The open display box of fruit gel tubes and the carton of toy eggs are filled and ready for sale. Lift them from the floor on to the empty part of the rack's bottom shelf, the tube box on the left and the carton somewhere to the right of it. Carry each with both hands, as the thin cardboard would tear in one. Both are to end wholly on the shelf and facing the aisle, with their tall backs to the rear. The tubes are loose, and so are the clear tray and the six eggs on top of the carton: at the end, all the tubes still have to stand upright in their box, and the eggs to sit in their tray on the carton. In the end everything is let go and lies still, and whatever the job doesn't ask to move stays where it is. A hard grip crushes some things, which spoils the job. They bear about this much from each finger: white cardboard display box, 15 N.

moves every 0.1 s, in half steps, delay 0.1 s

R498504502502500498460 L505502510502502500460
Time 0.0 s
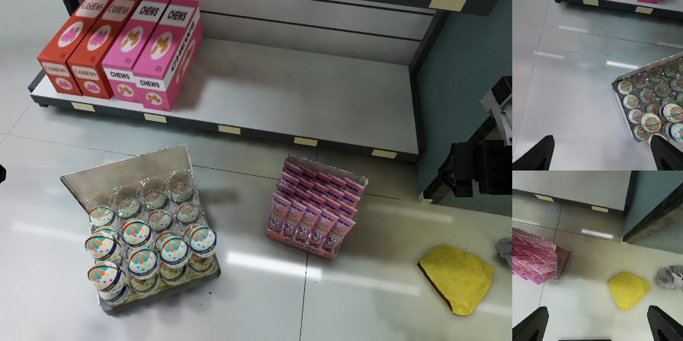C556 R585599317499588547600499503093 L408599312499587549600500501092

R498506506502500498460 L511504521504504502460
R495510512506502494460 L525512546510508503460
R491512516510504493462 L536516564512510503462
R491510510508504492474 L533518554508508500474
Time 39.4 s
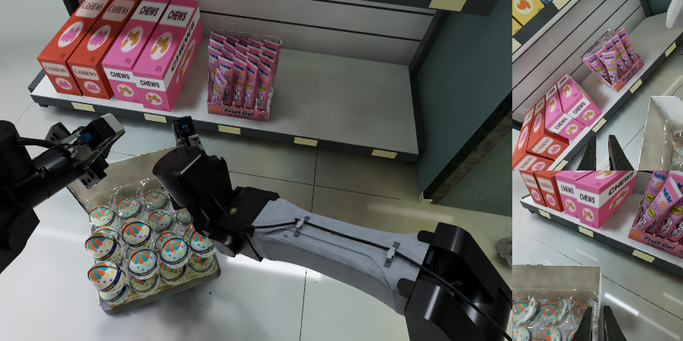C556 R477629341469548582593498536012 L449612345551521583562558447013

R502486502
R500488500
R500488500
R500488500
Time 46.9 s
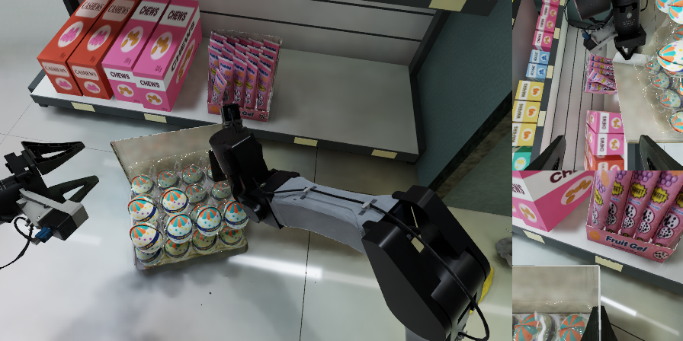C556 R494643364478546586597500525002 L440614329573515566502597476071

R569490526500522500498
R569492526500522500498
R569492526500522500498
R563492522500522500498
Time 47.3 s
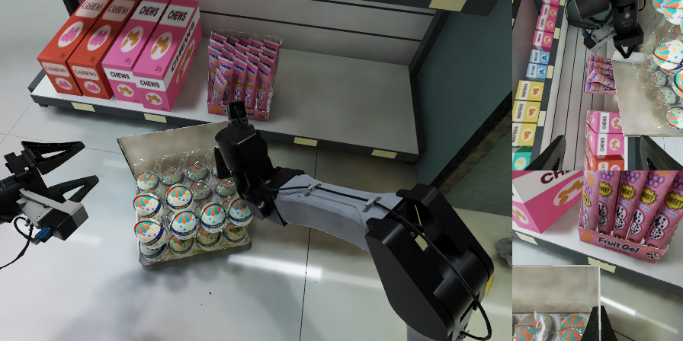C556 R496643366479546586597500523002 L440614329573515566502597476071

R561490520500522500498
R559490519500520500498
R557490519500520500498
R557492519500520500498
R555490517500520500498
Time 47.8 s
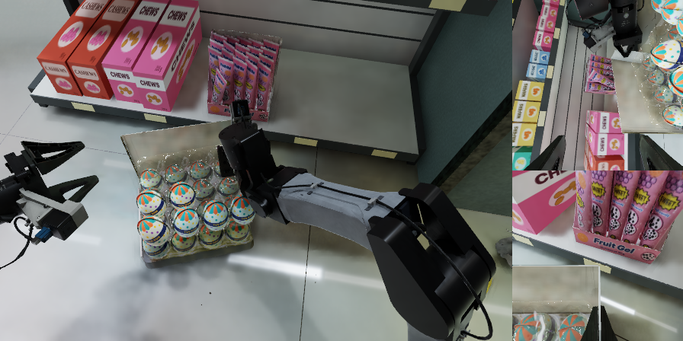C556 R498643367480547586597500522002 L440614329573515566502597476071

R553490517500520500498
R553492517500520500498
R553490517500520500498
R549490515500518500498
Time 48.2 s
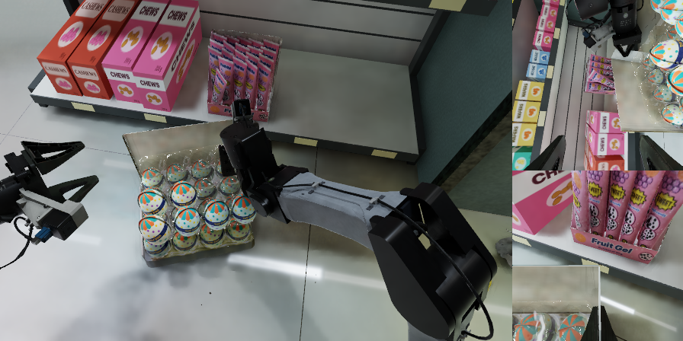C556 R499643367481547586598500521002 L440614329573515566502597476071

R541490512502516500498
R531492510502514500498
R524492505502510500498
R518492503502508500498
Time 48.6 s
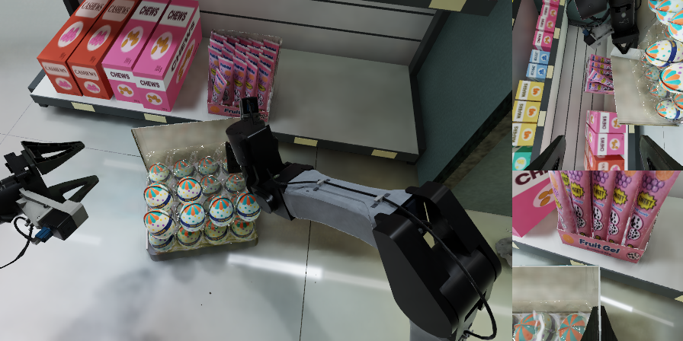C556 R503643368485547587599500517002 L440614329573515566502597476071

R514490503502506500498
R506492502
R500492500
R498492500
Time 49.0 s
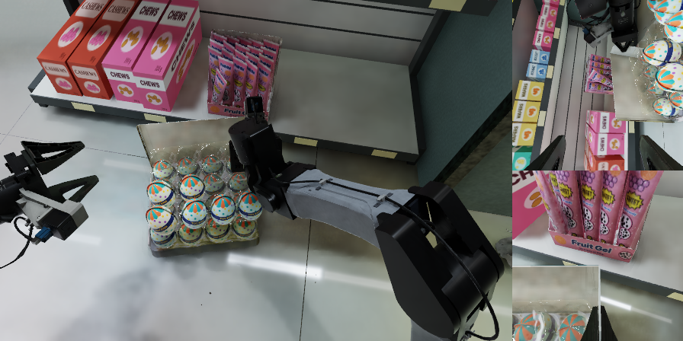C556 R505643369488547587599500514002 L440614329573515566502597476071

R498492500
R498492500
R498492500
R498492500
R498492500
R498492500
R498492500
R496492500
R498494500 L500510496502502502500
R500494502502500502498 L502518492504502504500
R504494502502500506498 L505546482508506508500
R506494502501498510498 L508574472509508511500
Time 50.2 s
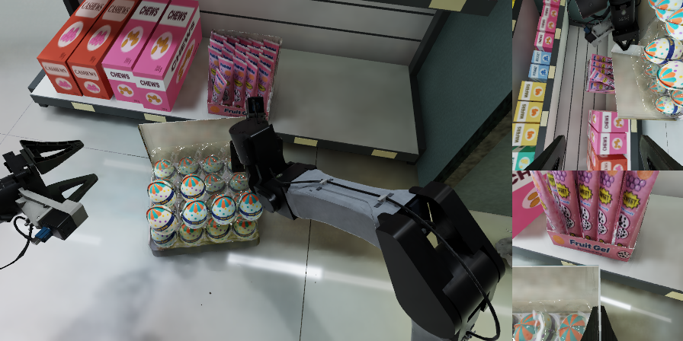C556 R506643369489547587599500513002 L439613329573513567500598481071

R508496502499498514498 L508602464509510513500
R502496502499496518498 L512608459509514515500
R490496499499494518498 L512600463503514512500
R484496499497492522498 L514600463505514512500
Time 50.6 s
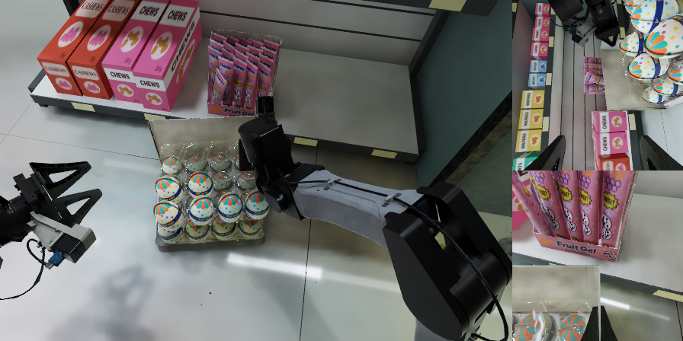C556 R511643370492547588600501509002 L440626325574514566492599489071

R482496497496490526498 L514602461507514512500
R480496497496488526498 L514594463502512508500
R478498497496488528498 L520594465500512508500
R472498496496486528498 L524592469502510506500
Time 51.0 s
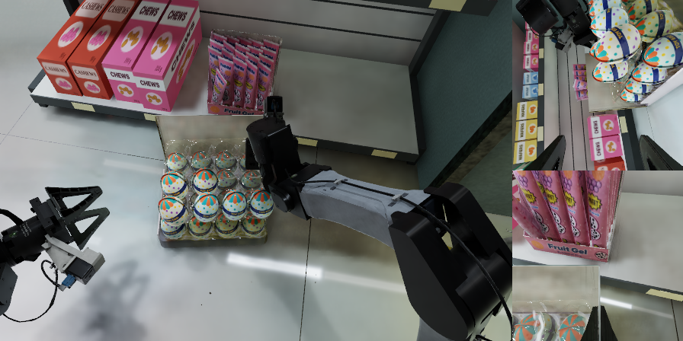C556 R514643370492546588600504507002 L440636322575514564484599498071

R468498496496484526498 L522580471496510504500
R464498496497484524498 L526578473488508499500
R462498496497484524498 L529564478492508500500
R462498496497486522498 L531572478486506497500
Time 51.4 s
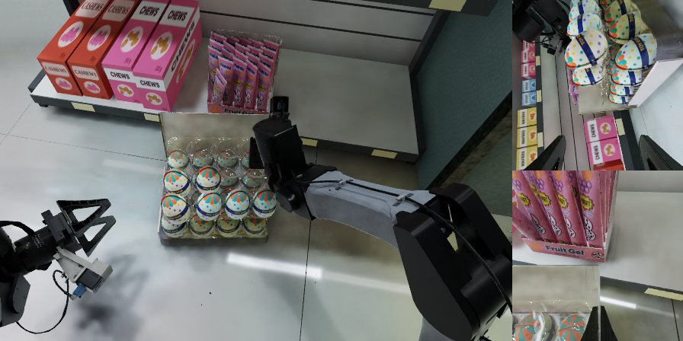C556 R515643370490546588599507507002 L442644321577513563481598503071

R462498496497486522498 L523560479484502497500
R462498496497486522498 L519552481484500495500
R464498496497486520498 L517548481486500495500
R462498496497486520498 L519552479482502495500
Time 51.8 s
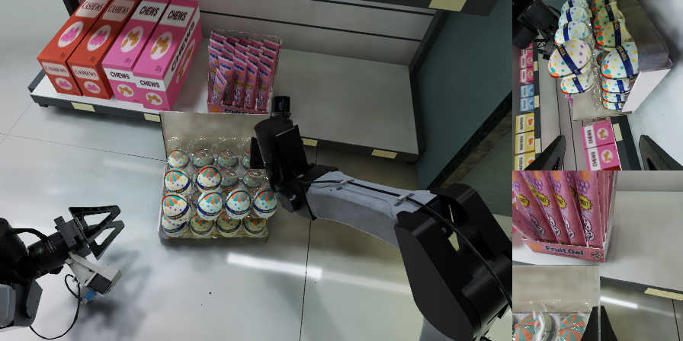C556 R515643370490546588599509507002 L444649321577512563481598505071

R462498494497486518498 L517550479480502495500
R462498494497488516498 L517542481484502495500
R464498492497488514498 L515538479484502495500
R468498492497490512498 L515540479482502495500
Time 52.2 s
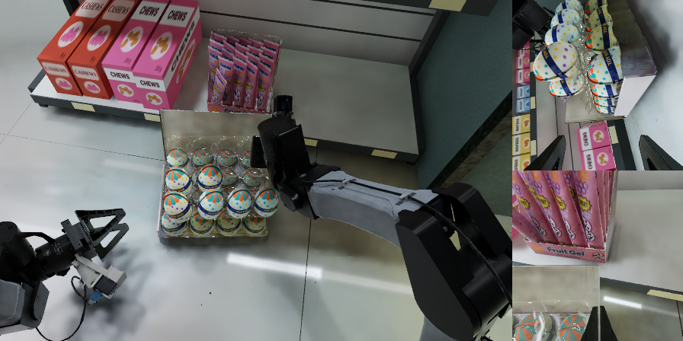C556 R514644371485546587599514509003 L445653321577513563481598503071

R474498494498492508498 L517538479484502497500
R482498497 L515536479484502497500
R488496497 L513530479486500497500
R490496497 L511526479486500497500
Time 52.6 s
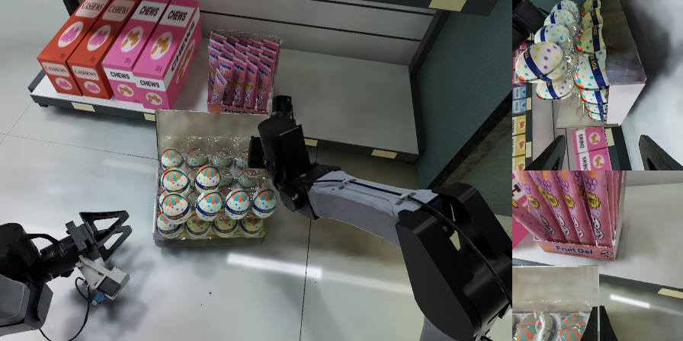C556 R513644370482547587598516511003 L446654322577513563481598503071

R490496499 L511526477484502497500
R490496499 L511526477484502495500
R490496499 L511524477486502495500
R490496499 L509520482488502497500
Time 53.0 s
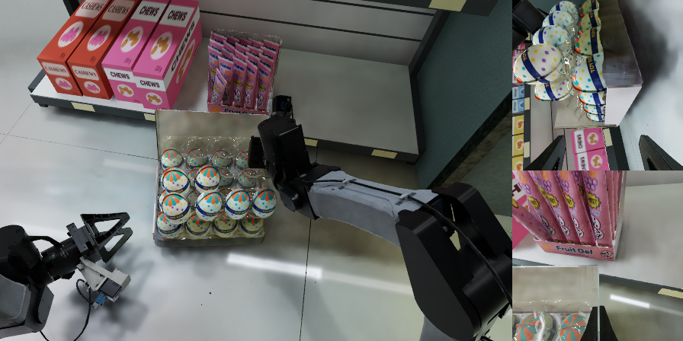C556 R512644370482547587598517511003 L447656320577515562482598499071

R494496500 L505512490494502498500
R500496504 L502506496
R506496506 L500502496
R506496506 L500500498
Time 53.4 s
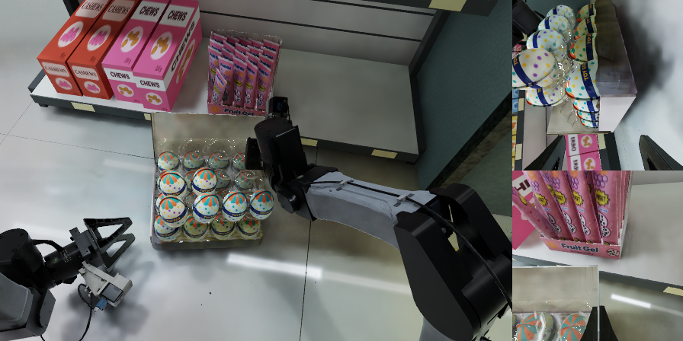C556 R511644369481547586598517513003 L447657319577516561483598496071

R506496506
R506496506
R504496506
R506496504
R506496504
R506496504
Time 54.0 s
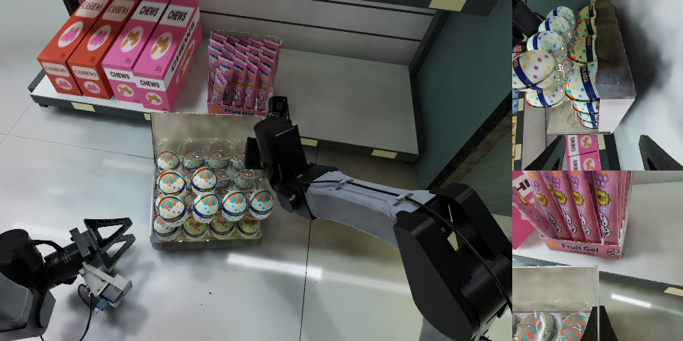C556 R511644369481547586598517513003 L447657319578516561483598497071

R506496504
R504496502 L506502502
R502496502 L508506506
R502496502 L517514515
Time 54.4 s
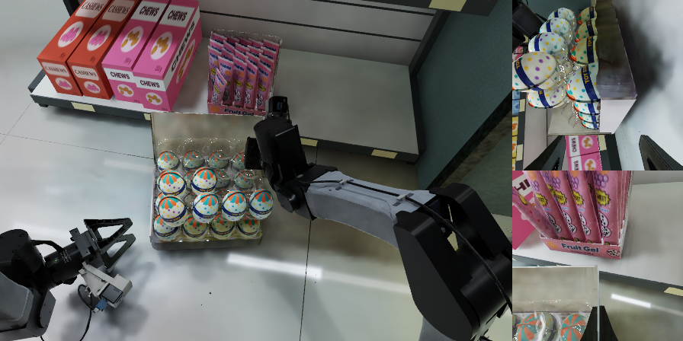C556 R511644369481547586598517513003 L449658318579515560483599498071

R502496502 L523520525
R502496502 L526518534
L520512537498492502500
L514506535498492502500
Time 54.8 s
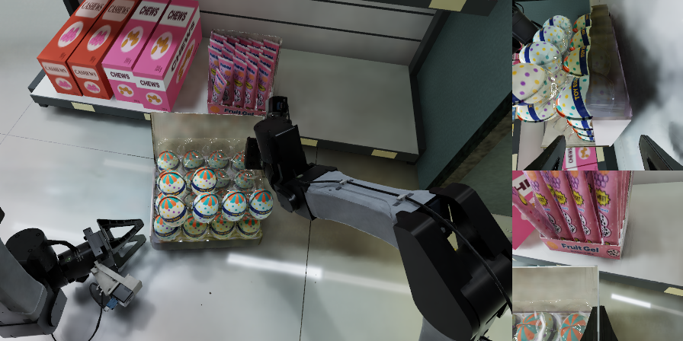C556 R511644369481547586598517513003 L453661320580515558483599497071

L508502533500492502500
L508504529500492502500
L509506525498492502500
L509506525498492502500
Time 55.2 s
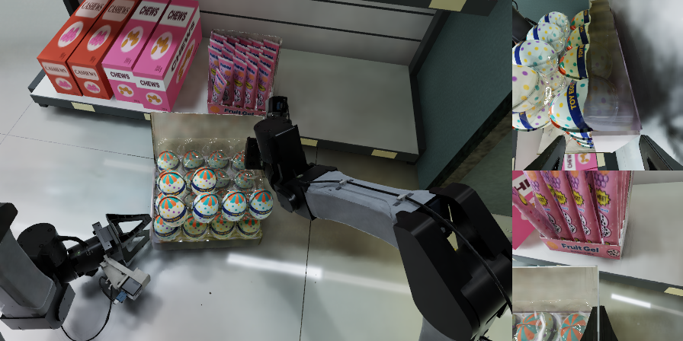C556 R511644370481547586598517513003 L456661323580516559483598497071

L505504524500492502500
L505506522500494502500
L507506520
L505502518
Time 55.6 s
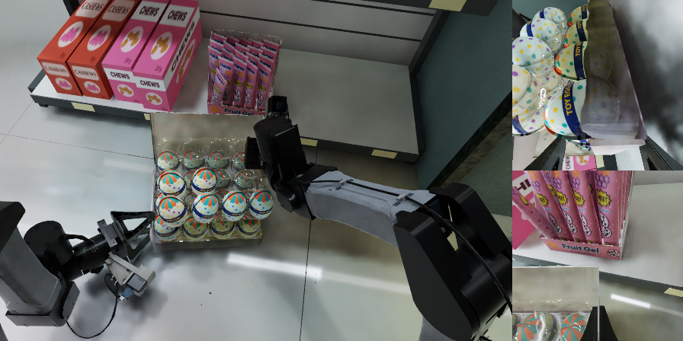C556 R511644370481547586598516513003 L457661325578516560482598497071

L503502514
L501502510
L501502510
L501502510
L501502510
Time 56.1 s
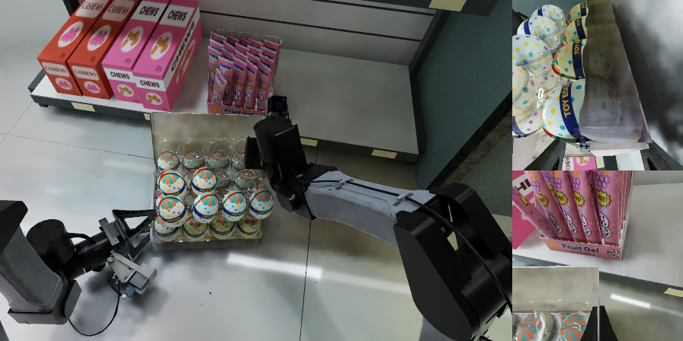C556 R511644370481547586598516513003 L457661326578516560482598497071

L502502508
L500502504
hold
hold
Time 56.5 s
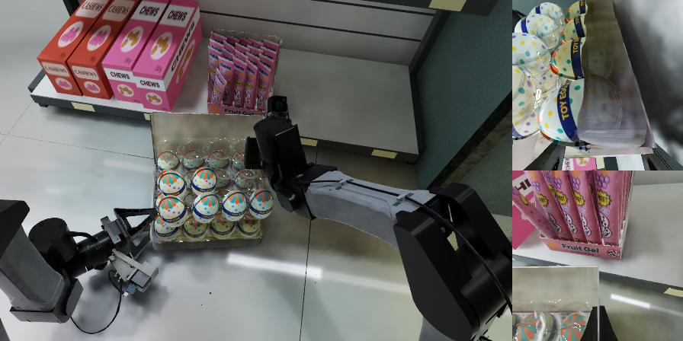C556 R511644370481547586598516513003 L457661326578516561482598497071

hold
L498500502500500500460
L500500500500500500460
L500500500500500500460
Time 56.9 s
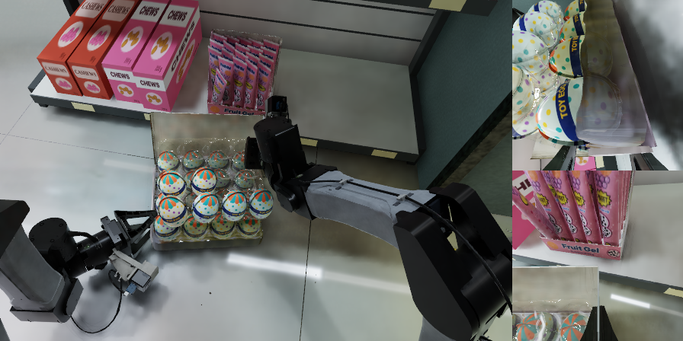C556 R511644370481547586598516513003 L457662327577517561482598496037

L500496498500500500464
L500498498500500500464
L500496500502500500464
hold
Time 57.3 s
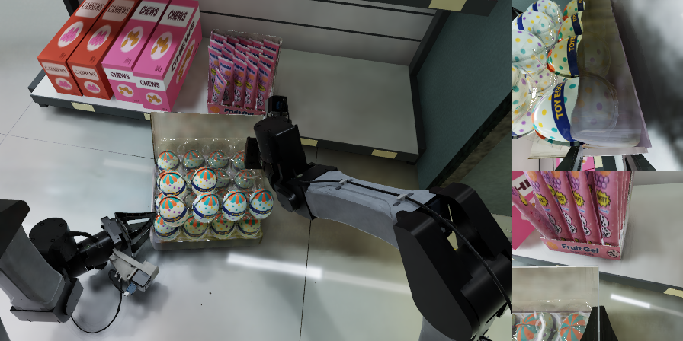C556 R511644370481547586598516513003 L457662327577517561482598496037

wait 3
R502496498 L502494498
R504490498 L504492498
R510476497 L510482499500502498490
R516462495502502500498 L514472497
R527440492502504498498 L522458497502504498490
R533416488 L528446498502504496490
R539396488506504498498 L536438500506506494490
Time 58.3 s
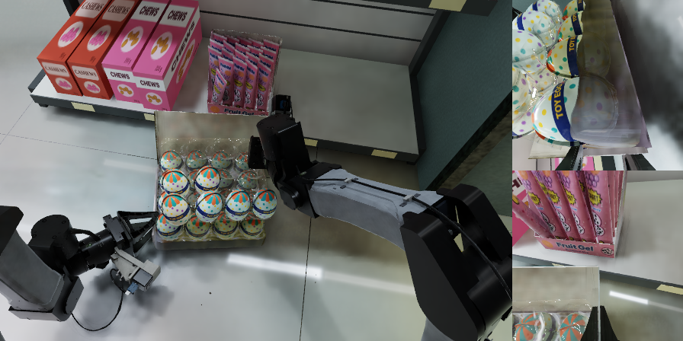C556 R514642368483551585598515510003 L460659326579519559482598493037

R545384489510504501498 L542434502508506494490
R555390489512506501498 L550440505508506494490
R563396490512508501498 L558444507506508496490
R573408488510508499498 L566452508506508494490
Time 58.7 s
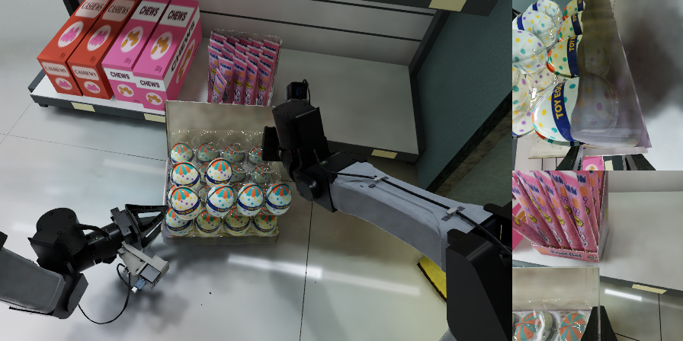C556 R522632367487551585599512507003 L467651326581516557484599495037

R579418485510508499498 L572460506504510494490
R583426483510510499498 L576466504504510494490
R587438477508510500498 L578470503502512496490
R592454473504512500498 L580480499500514496490
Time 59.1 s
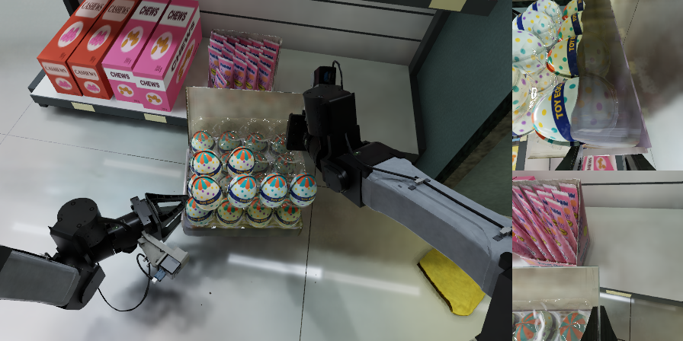C556 R536621366493549587600509503003 L480644328584511553488599499037

R594466473502512500498 L582486499498514496490
R594476475502512500498 L584496501496514496490
R598486476502514500498 L586502501496516496490
R598496476500514498498 L588510501494516496490
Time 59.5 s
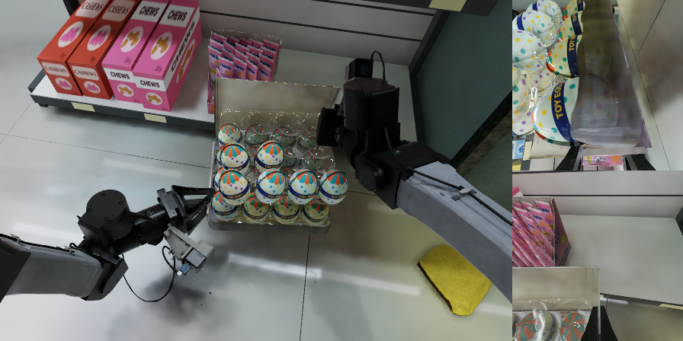C556 R549617364499548588600506498003 L492641330586508550490599501037

R598500476500514498498 L588514503494516496490
R598502476500514498498 L590516503494516494490
R591504477500514498498 L584518503494516494490
R567504480500510498498 L562516500494512496490
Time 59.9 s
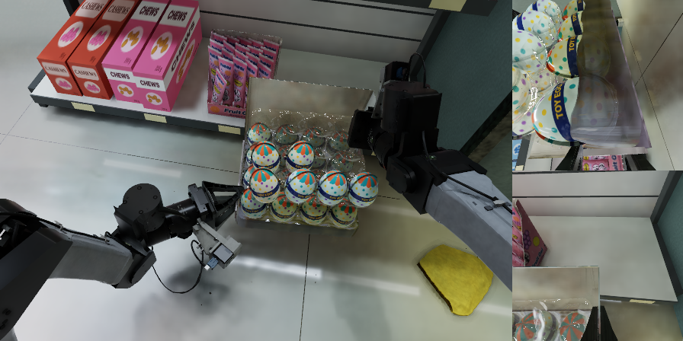C556 R564617362506548587600504491003 L505643332590506544493600501037

R555504481502508500498 L552514497496510496490
R551502481502508500498 L548512497496510496490
R551502481502508500498 L548512499496510496490
R543502482502508500498 L540510496496510498490
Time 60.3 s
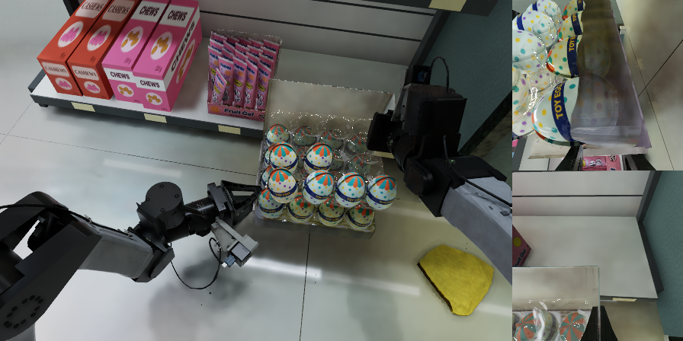C556 R571618361509548587599502488003 L512644333591505541494600501037

R535502484502506500498 L534510496496508498490
R533504484502506500498 L530508496496508498490
R531504484502506500498 L530510494496508498490
R531506484500506500498 L530510494494508498490
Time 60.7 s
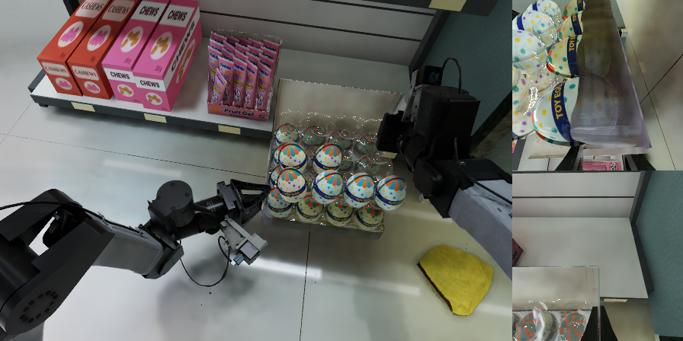C556 R575618361511548587599502487003 L516644334592504540495600501037

R529506484 L526510494494508498490
R527504486 L526508494494508498490
R527504484502506500498 L524508493494508498490
R523504483502506500498 L520508493496508498490
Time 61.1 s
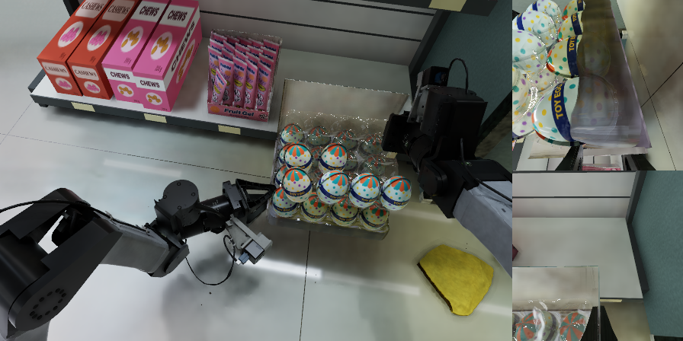C556 R578618361512548587599501486003 L518645334592504539495600501037

R519506483 L517508491494508500490
R515504485 L515508491494506500490
R515504485 L513506491494506498490
R515504485 L513506491494506498490
R515504485 L513506491494506500490
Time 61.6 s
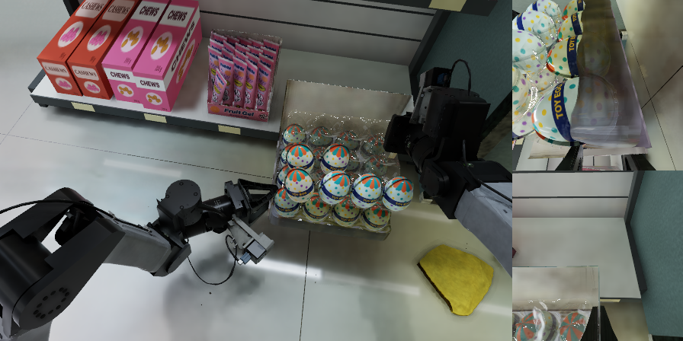C556 R579618360512548587599501485003 L519645334592504538495600502037

R511502489 L510504493494506498490
R504500494 L506502496494504498490
L504502498494504498490
L502502496494502498490
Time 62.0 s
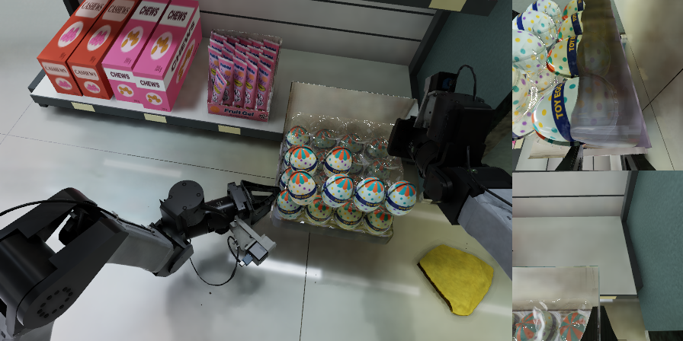C556 R580619359514548587599501484003 L520646333593504537495600502037

hold
R498496502
R498496502
R498496502
R498498502
R498498502
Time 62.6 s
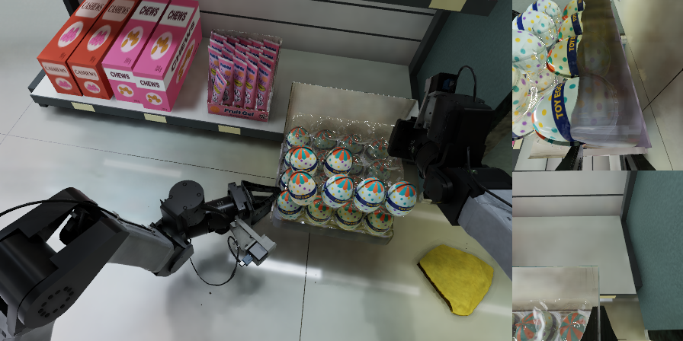C556 R580619359514548587599501484003 L520646333593504536495600501037

R498496502
hold
R498496502
R498498502
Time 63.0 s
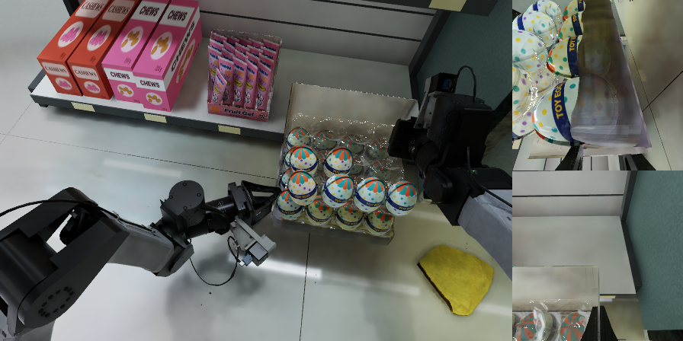C556 R580619359514548587599501484003 L520646333593504536496600500037

hold
R500498508 L500500508
R501498514 L501502514
R502498532 L504500532
R505498548 L507500548
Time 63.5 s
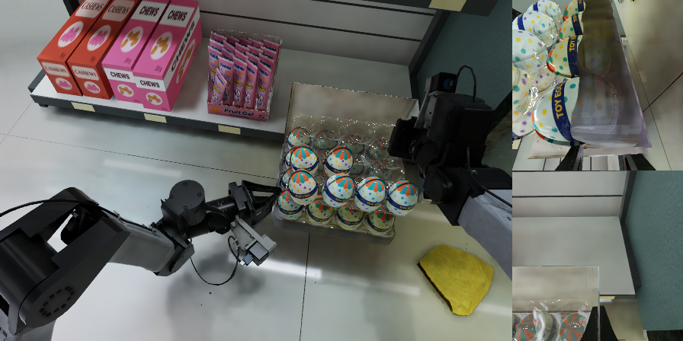C556 R581618359515547587598500483003 L521646334594503535497600500037

R506502570 L506500566
R505496584 L505498578
R503494590 L505498584
R503496590502496504498 L505498584504496502490
